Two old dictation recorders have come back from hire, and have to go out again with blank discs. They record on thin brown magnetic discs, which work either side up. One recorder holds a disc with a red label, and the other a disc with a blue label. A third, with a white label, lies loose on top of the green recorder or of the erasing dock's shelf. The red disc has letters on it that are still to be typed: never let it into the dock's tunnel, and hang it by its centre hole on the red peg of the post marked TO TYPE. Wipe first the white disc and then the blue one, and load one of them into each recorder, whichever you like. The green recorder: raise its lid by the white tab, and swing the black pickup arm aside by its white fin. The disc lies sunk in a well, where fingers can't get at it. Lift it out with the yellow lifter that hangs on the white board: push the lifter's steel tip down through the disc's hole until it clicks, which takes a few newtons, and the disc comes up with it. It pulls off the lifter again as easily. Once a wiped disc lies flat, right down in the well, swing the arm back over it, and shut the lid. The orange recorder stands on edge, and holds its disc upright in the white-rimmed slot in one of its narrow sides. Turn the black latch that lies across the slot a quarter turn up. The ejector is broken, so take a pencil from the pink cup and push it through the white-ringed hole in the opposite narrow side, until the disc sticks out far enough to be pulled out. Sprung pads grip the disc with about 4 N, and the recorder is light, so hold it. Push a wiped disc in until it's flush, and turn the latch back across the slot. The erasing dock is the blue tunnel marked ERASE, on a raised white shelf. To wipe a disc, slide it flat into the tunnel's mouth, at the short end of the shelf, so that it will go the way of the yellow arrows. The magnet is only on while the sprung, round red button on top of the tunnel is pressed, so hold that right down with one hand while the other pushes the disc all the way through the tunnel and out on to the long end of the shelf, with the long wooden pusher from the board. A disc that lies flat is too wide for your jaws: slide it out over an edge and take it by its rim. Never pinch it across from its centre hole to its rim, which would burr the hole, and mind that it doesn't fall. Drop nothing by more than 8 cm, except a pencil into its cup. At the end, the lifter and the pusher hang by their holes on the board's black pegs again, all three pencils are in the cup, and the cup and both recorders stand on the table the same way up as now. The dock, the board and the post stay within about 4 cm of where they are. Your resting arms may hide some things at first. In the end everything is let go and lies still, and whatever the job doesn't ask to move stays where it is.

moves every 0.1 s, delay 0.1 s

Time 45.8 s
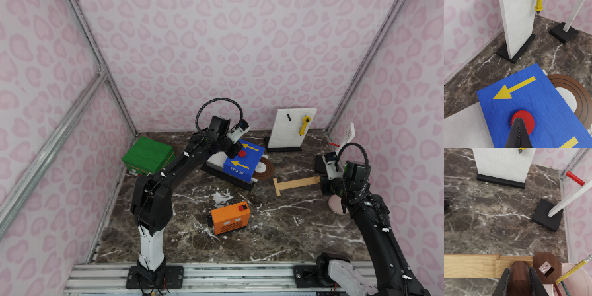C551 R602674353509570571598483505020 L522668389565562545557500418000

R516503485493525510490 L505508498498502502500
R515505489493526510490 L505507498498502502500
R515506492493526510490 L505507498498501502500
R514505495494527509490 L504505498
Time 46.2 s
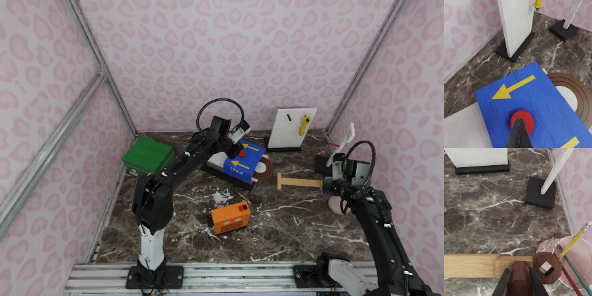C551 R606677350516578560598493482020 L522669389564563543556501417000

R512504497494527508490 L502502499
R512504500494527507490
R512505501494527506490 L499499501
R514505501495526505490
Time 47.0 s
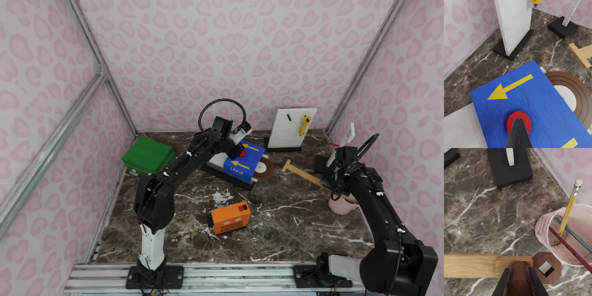C551 R611683352525590536581501441020 L523670388564564543555501417000

R501498501499508500490
R499498502499506499490
R498497502499504499490
R501496500500503498490
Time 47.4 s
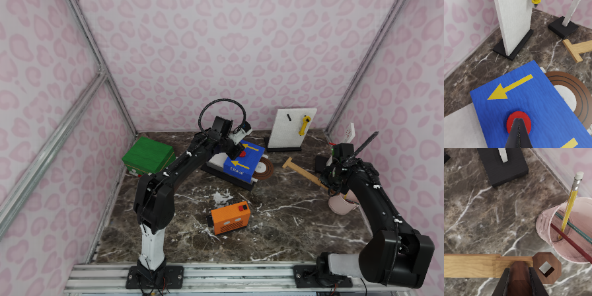C551 R609684353525591532577502436020 L523670388564564543555501417000

R503495499501502497490
R504495498501501497490
R503495498501500497490
R504495498501500497490
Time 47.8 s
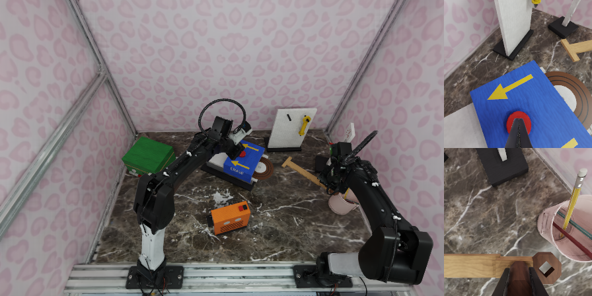C551 R609684354525592531575502434020 L523670388564564543555501417000

R503495498
R502495499
R501495499
R500496499
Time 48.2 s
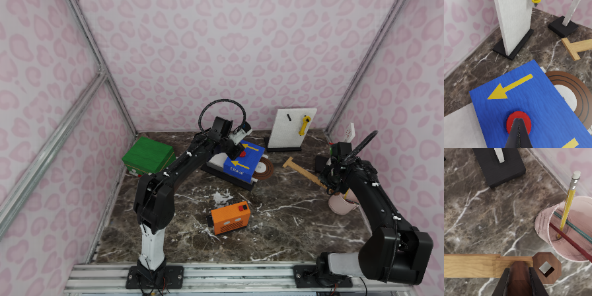C551 R610684353527591531575500434020 L523670388564564543555501417000

R500497500
hold
hold
hold
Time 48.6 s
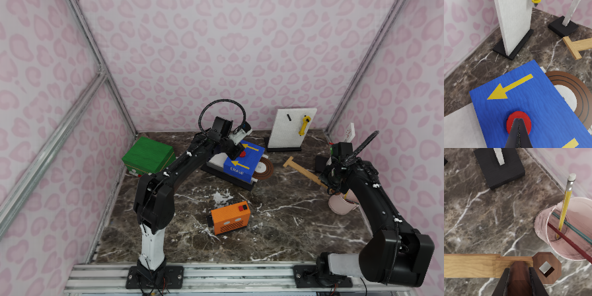C551 R610683353527591532575500434020 L523670388564564543555501417000

R495501499500497500490
R492501498500496500490
R492501497500496500490
R495503497
R498505497
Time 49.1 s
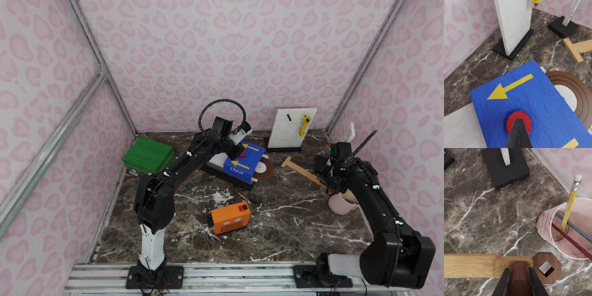C551 R608682353527590534578501437020 L523670388564564543555501417000

R499507497
R499507497
R496507497498498501490
R493507498498497501490
R492505499499497501490
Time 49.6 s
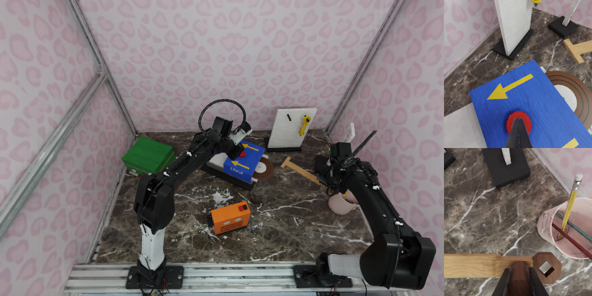C551 R608682353527590534578500438020 L523670388564564543555501417000

R491504500499497501490
R491504500499497501490
R493504500
R496504499
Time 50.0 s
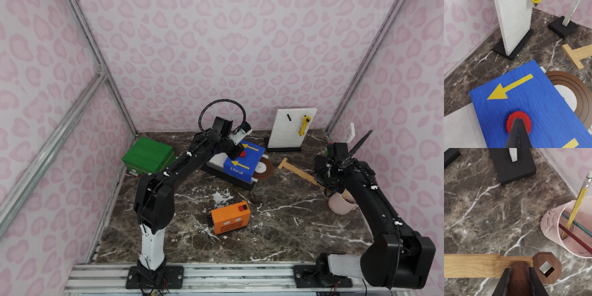C551 R605682353525590535580500441020 L523670388564564543555501417000

R498504499
R498504499
R498504499
R498504499
R499504499
R499503499
hold
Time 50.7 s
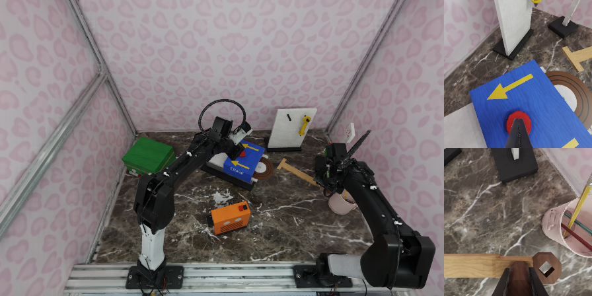C551 R605683353525591534581500441020 L523670388564564543555501417000

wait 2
L498510499
L495521499
L496523499
L499515502
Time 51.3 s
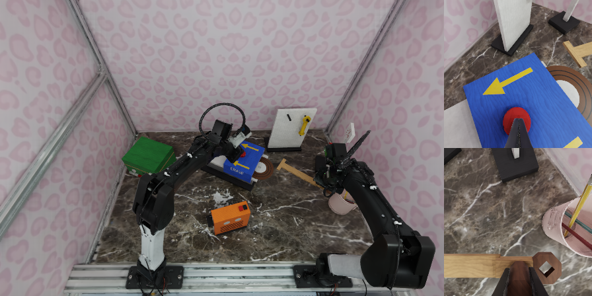C551 R605683353525591534581500441020 L522675387563566541555500417000

L500506505503500498500
L499512503
R495500501500498500490 L498513502
R489499502500496499490 L497511501
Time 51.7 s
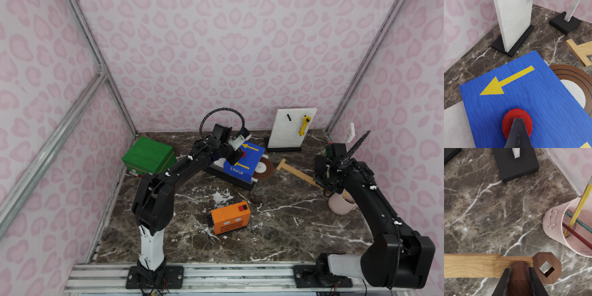C551 R605683353524591534581500441020 L523677388564563544555501417000

R484499503500494499490 L497511499497500501500
R483499503500493499490 L496513498496500502500
R484499502500494499490 L496513498496500502500
R484499502500493499490 L496513498496500502500
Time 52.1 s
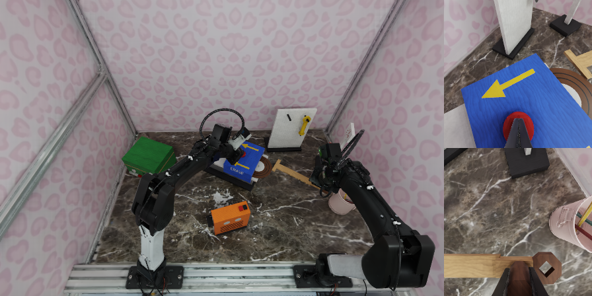C551 R599683354522591536585500447020 L523676388565561545555502417000

R484499502500493499490 L496513498496500502500
R484499502500493499490 L496513498496500502500
R484499501500494499490 L497512498496500502500
R484499501500493499490 L497511498497500502500
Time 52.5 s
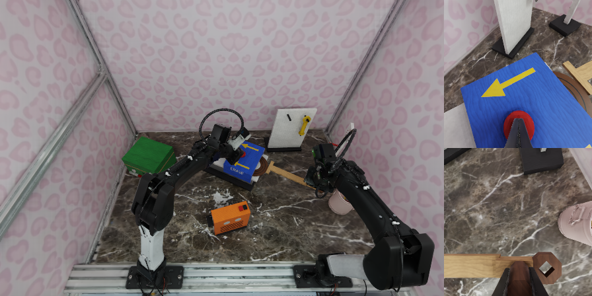C551 R593683354519591537589501454020 L523677388566561544555501416000

R486499501500494499490 L497511498497499502500
R488499501500495499490 L498510498497499502500
R490499501500496499490 L499508498498500502500
R493499501500497499490 L499507499
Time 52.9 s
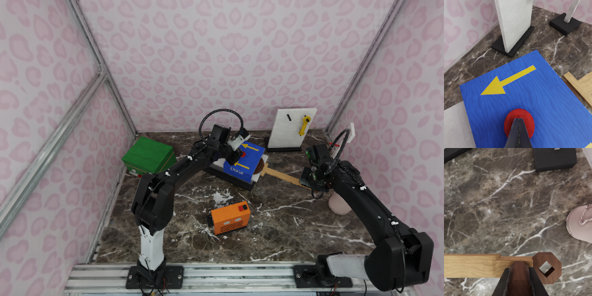C551 R588683354517591539591501459020 L523678388565562544555501417000

R494499501500497499490 L499507499
R494499501500497499490 L499507499
R492499501500496499490 L499506499
R492499501500496499490 L500505500
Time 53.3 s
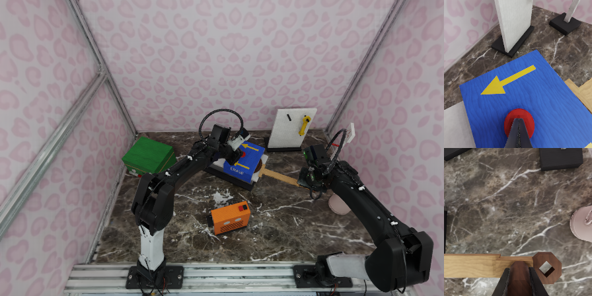C551 R587683354516591539592501461020 L522678388565562544555501417000

R494499501 L500505500
R497499501 L500505500
L500505500
L500504499
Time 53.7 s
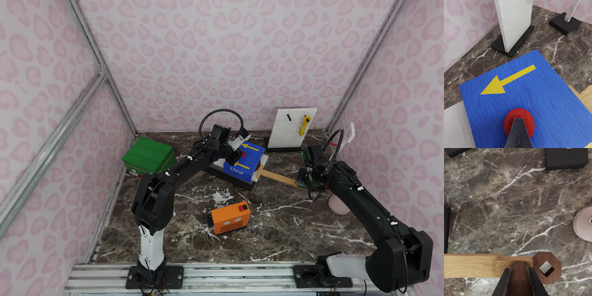C551 R585683354515591539593501463020 L522678388565562544555501417000

L500504499
L500504500
L500504499
R501499501 L500504499
R501499501 L500504499
R501499501 L500504500
R501499501 L500504499
R501499501 L500504500
R501499501 L500504500
R501499502499500497508 L500504500
R500499502497501496500 L500504499
R500499501497501496500 L500504500
R502500497498502497500 L500504500
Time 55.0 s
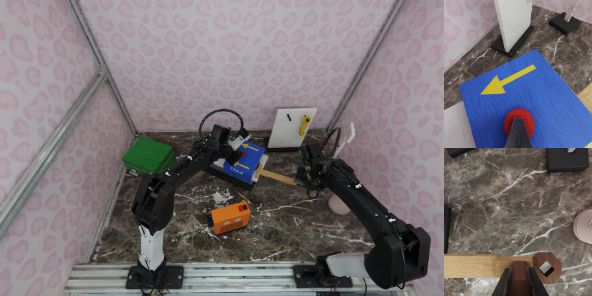C551 R584683356516591539594499465020 L522678388565562543555501416000

R501501497498503498500 L500504499
R497502499498505498500 L500504499
R494502502498505498500 L500504500
R493503504498506499500 L500504499
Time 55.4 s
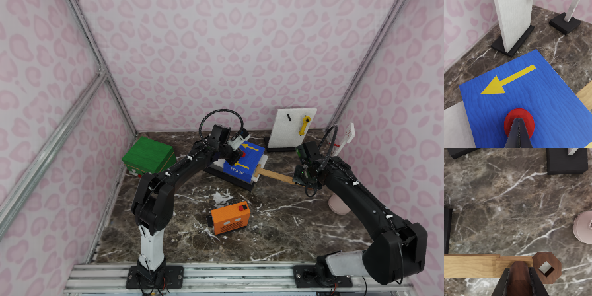C551 R582682357518591538593497464020 L522678388565562543555501416000

R494502503498507499500 L500504499
R495502503498507499500 L500504499
R493501504498508499500 L500504500
R491501505498508499500 L500504500
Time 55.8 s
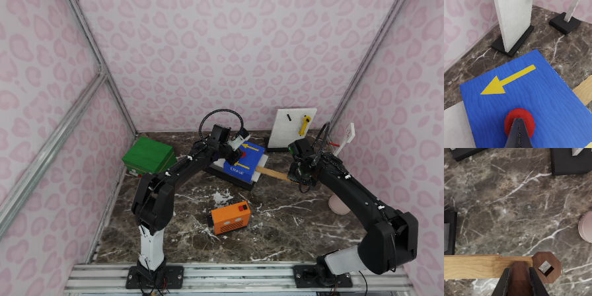C551 R578682360520591537592496461020 L522678388565562543555501416000

R487501507499507499500 L500504499
R484501507499506499500 L500504499
R482501507499506500500 L500504499
R481501507499505500500 L500504499
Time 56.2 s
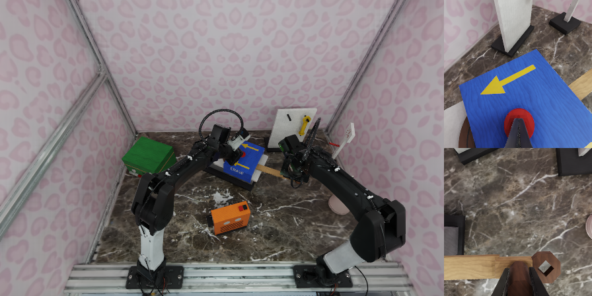C551 R572682364521591536591495459020 L522678388565562543555501416000

R482502507499505500500 L500504499
R482502507499505500500 L500504499
R481502507499504499500 L500504499
R481501507499504499500 L500504499
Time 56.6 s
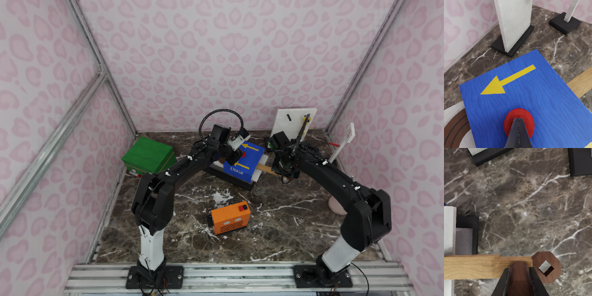C551 R564682368521591536591496458020 L522678388565562543555501416000

R481502506499504499500 L500504499
R482502506499504500500 L500504499
R483502506499504500500 L500504499
R483502506498504499500 L500504499
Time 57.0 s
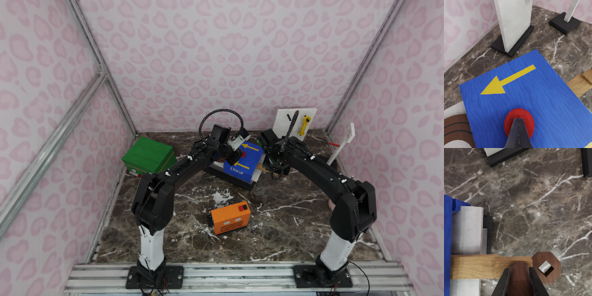C551 R556682372520591537591496459020 L522678388565562543555501416000

R485502506498504499500 L500504499
R487502504498504499500 L500504499
R489502503499504499500 L500504499
R485502505 L500504499
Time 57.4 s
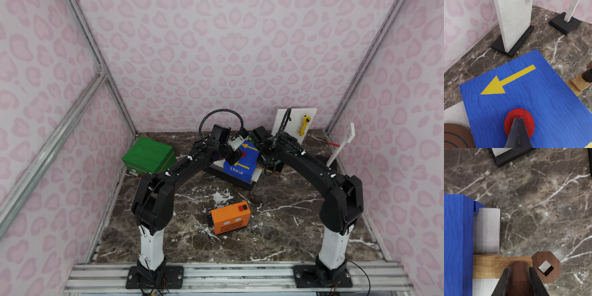C551 R552682374523591534590494457021 L522678388565562543555501416000

R485502505 L500504499
R489502504501501501508 L500504499
R502502499 L500504499
R512501496 L500504499
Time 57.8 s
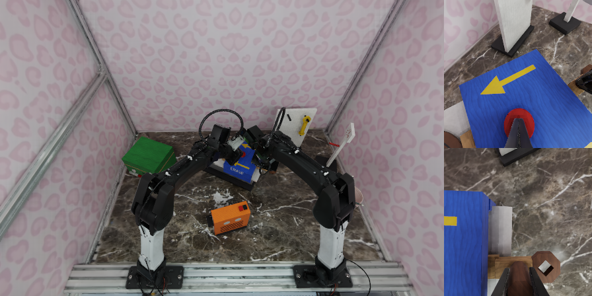C551 R548682375522591535590495457021 L522678388565562543555501416000

R517502494 L500504499
R520501490 L500504499
R524499489 L500504499
R526499488498503500500 L500504499
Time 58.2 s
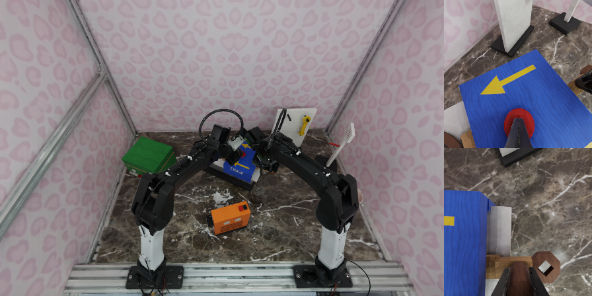C551 R549683375521590537590496457021 L522678388565562543555501416000

R529499486498503500500 L500504499
R531499483 L500504499
R534499481 L500504499
R534499480 L500504499
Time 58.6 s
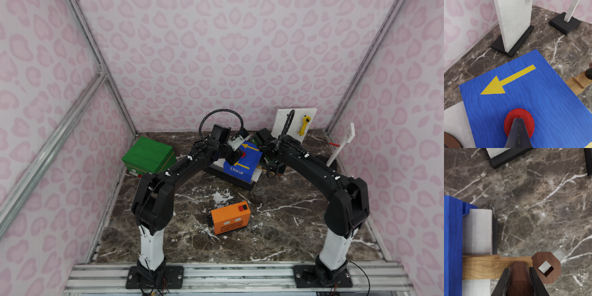C551 R557683372522590537589496456021 L522678388565562543555501416000

R532499482 L500504499
R527500483 L500504499
R523501485 L500504499
R516501488 L500504499
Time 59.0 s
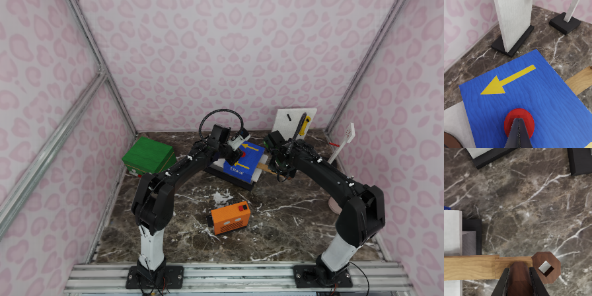C551 R565682368523590536589495455021 L522678388565562543555501416000

R514501489 L500504499
R513501489 L500504499
R515501488 L500504499
R516501487 L500504499
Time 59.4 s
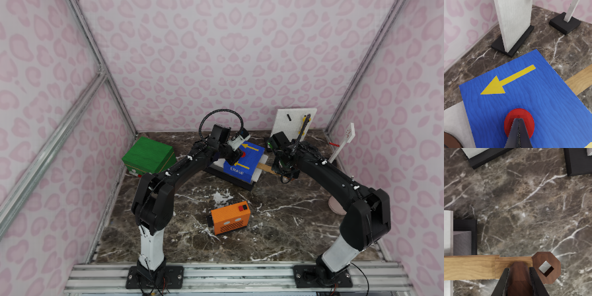C551 R567682367523590536590495456021 L522678388565562543555501416000

R515501487 L500504499
R515501487 L500504499
R512501489 L500504499
R510501490 L500504499
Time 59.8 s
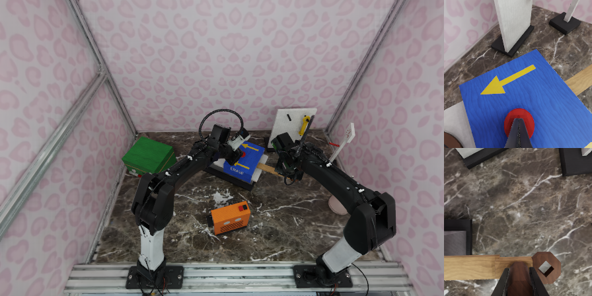C551 R570682366523590536590495456021 L522678388565562543555501416000

R507502491 L500504499
R507502491 L500504499
R506502491 L500504499
R506502492 L500504499
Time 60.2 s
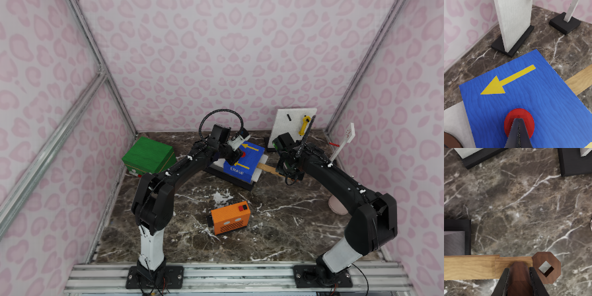C551 R571682365523590536590495456020 L522678388565562543555501416000

R506501493 L500504499
R504501494 L500504499
R502501496 L500504499
R500501497 L500504499
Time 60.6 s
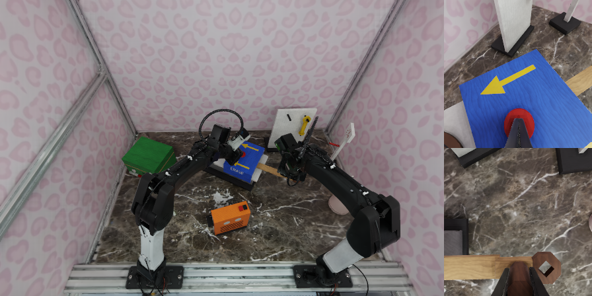C551 R572682364522591536589496455020 L522678388565562543555501416000

R500501499 L500504499
L500504499
L500504499
L500504499
R510501494500500500490 L499489499498499500500
R520500489 L497474499498498499500
R525500487 L496466498499497499500
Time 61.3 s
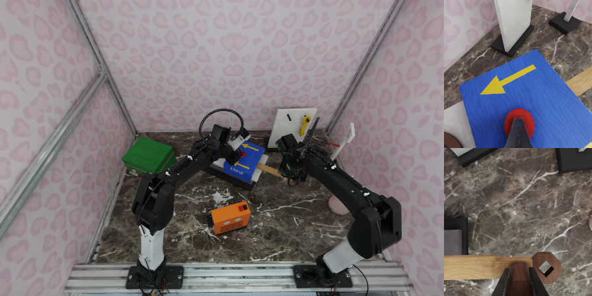C551 R574683362521591535589497454020 L522678388564564542555500416000

R531499487 L487463498500490494514
R533500486501498500490 L478463499501483489507
R537500485502497501490 L470462499503478485506
R538499485502496501490 L466458501505475482500
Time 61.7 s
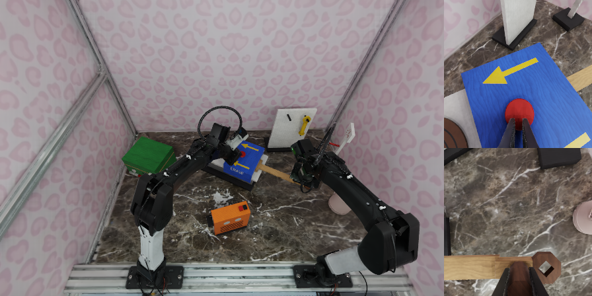C551 R586683355521592534588497452020 L517679385560568543563493423006

R532491499507490499490 L469455506509474479506
R524483514512484497490 L470455508510473479505
R515476529517478495490 L470455509510472478507
R510473538519475493490 L468457509510472478500
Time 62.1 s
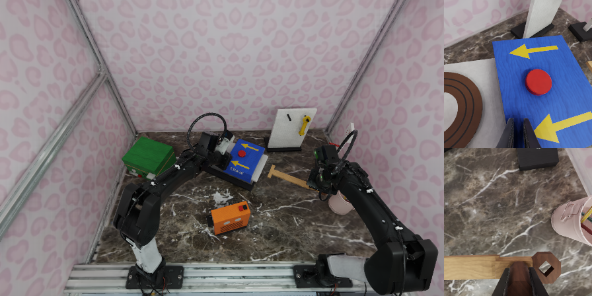C551 R598681352520590539591497459020 L507679383555562555578485440014

R506473543520474492490 L468456509511472477506
R504472545520474491490 L467456508512472477500
R502471545521474489490 L467458507513472477506
R501470545522474488490 L471451508516473475505
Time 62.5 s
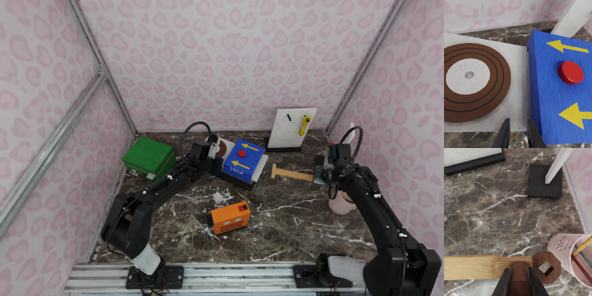C551 R601677360517583553598494479020 L495686380543562565590475464021

R500470545522475487490 L475437511521474473507
R499473536518481491490 L486426515524481475500
R497476528515487494490 L495423517524488479500
R497481521511492497490 L502425517523494483500
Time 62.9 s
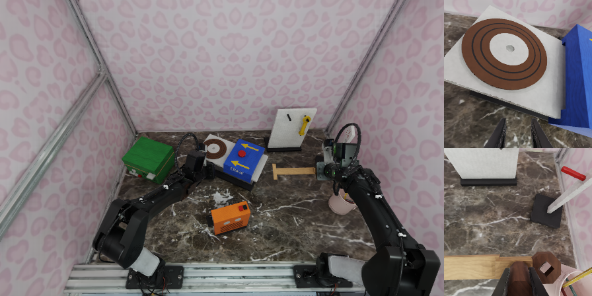C551 R602673367513575564599486497020 L488687379535558574593467482027

R498480525514489495490 L494432513522489481500
R499478531516485491490 L485438508522484478500
R499476537519481488490 L477442505522479475500
R497475540521479486490 L474441506523477474508
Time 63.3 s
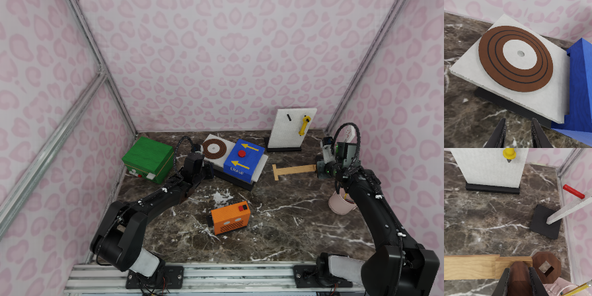C551 R602671370510570570598480507020 L484689378529555578592462493027

R495476541522478486490 L474438508525475472508
R492479541521478484490 L473438509526475472508
R490479541522478484490 L472439508527475471505
R486478540522478483490 L472440507527475471507
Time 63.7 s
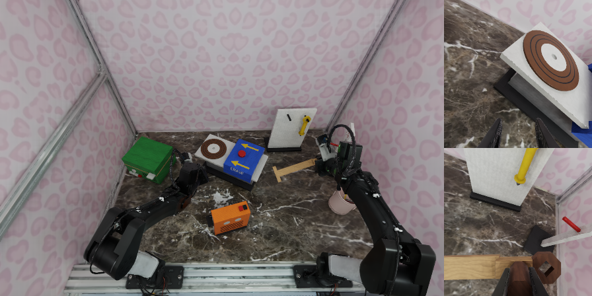C551 R602670377505562578592468520020 L476692376517551584588453510038

R484478539523478482490 L471441507528475471505
R483477538523479481490 L471442506528475471506
R482477536524479481490 L471443505528475471500
R481476534524480481490 L470445504529475471505
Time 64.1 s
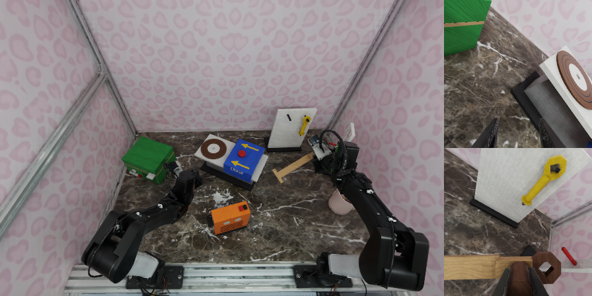C551 R600671384498552586581450532020 L466695373502545589576441528046

R478476532524479481490 L470446504529475471500
R476475530524480480490 L469448503530475471500
R475476528524480480490 L469451503530475472500
R474476525524480480490 L469455502529476472500
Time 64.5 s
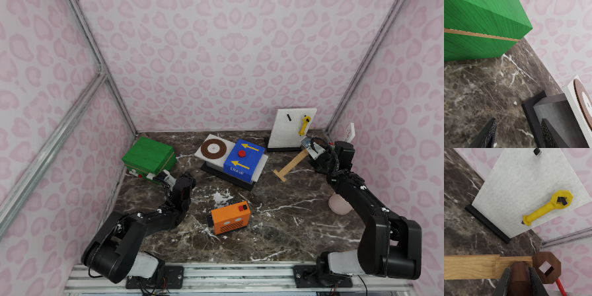C551 R595670392490539591562431537020 L455697370484538591556427540049

R475476523524480480490 L468459501529476473500
R474476520524481480490 L468462501529476473500
R473476518525481480490 L469464500529476474500
R472477515525481481490 L469465500530476474500
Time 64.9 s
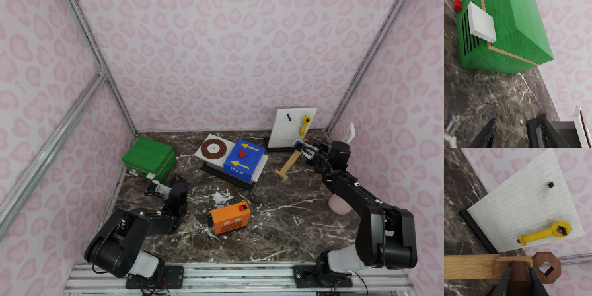C551 R590669396480529594542416535020 L444701367468534588535418545049

R472477514525481481490 L469466499530476475500
R472478511526481481490 L469468499530477476500
R471477510526481481490 L469469500531477476500
R471479509526482481490 L472470501530479478500
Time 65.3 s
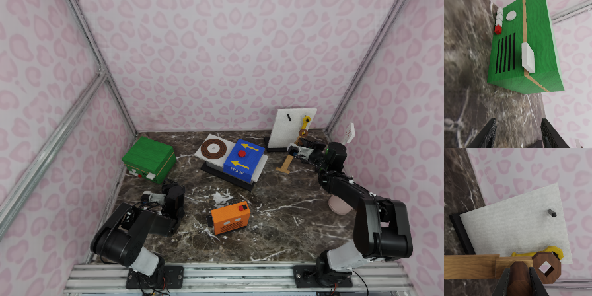C551 R585668399469519593521406526020 L434704363452532582513410542049

R471479509526482482490 L476469503530481480500
R477480507522486487490 L486465506527487484500
R482481511518490491490 L492464508525491487500
R485480514515493494490 L495463509524494490500
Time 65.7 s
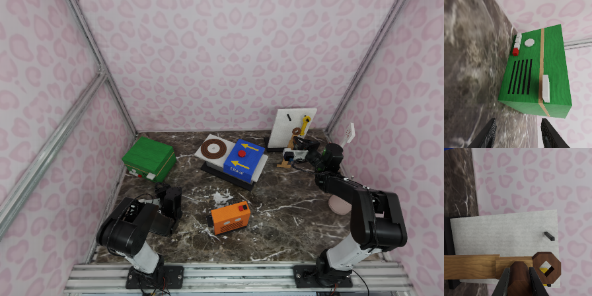C551 R580668401460512591505401515020 L428706361443531576498407536049

R487481517513494496490 L496464510522495491500
R488479518512495497490 L497466510521496492500
R490478517512495498490 L498465510521496492500
R490479516512496498490 L498465510520497493500
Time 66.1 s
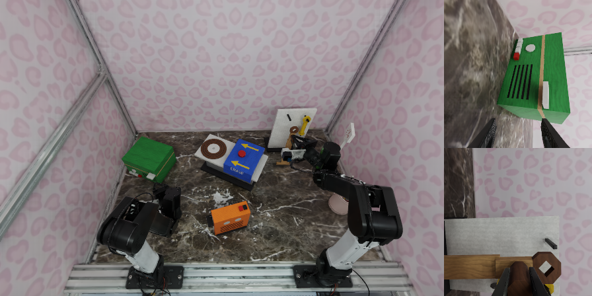C551 R579669404458511590502401512020 L426706361442530575495406534049

R490480515511496498490 L498466510520497493500
R490481515511496498490 L498466510520497493500
R490480513510496499490 L500466511520497493500
R490481510510496499490 L500465511519497493500
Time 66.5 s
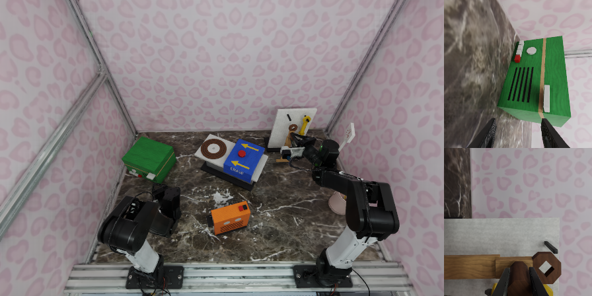C551 R578669407457510590500401511020 L425706360441530575493406533049

R490481507509497500490 L501465511519498494500
R490482506509497500490 L501464511519498494500
R491482506509497500490 L501464512519498494500
R492482507509497500490 L501466511518498495500
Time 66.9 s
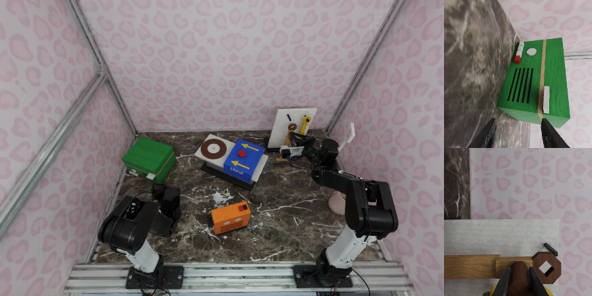C551 R577668408456509590500400510020 L425705361440529575491405529049

R494483506508498500490 L501471510515499496500
R496486503507498500490 L501479508511500497500
R498491501504499500490 L501487506507500498500
R499496500 L501493504503500499500
